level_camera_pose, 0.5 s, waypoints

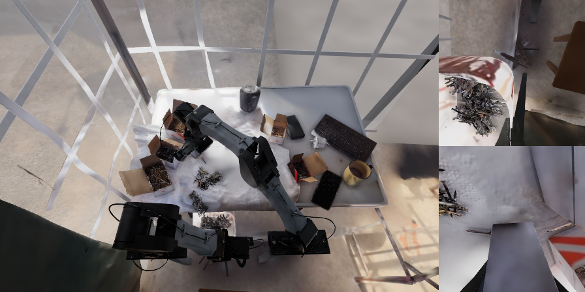R -95 845 476, -10 99 10, -73 -15 66, 44. L 4 943 115, 10 98 18, 12 17 -98, 3. Camera 906, -1 87 50, 100 1 0
R476711369490599510427485566044 L501736279510598518512517402003

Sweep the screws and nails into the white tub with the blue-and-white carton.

R473711372486599509419484556042 L501736279510598518512517402000
